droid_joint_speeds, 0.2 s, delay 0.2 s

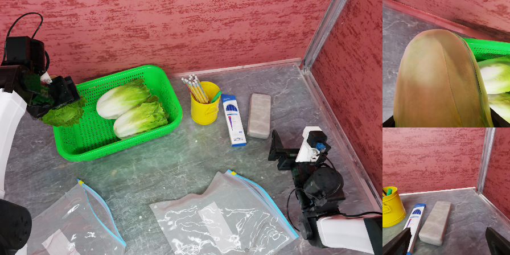R joints -3 89 12 74 6 3, 370 -333 144, 99 -12 -4, -13 -99 -3, 93. L joints -4 131 135 -64 -5 -23, 554 272 178, 49 3 -87, 29 -95 13, 80. Camera 66 -7 750, 52 -9 -85, -16 -99 0

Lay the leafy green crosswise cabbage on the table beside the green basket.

[0.00, 0.00, 0.00, 0.00, 0.00, 0.00, 0.00, 0.64, 0.14, -0.16, -0.22, 0.51, 0.59, 0.57]
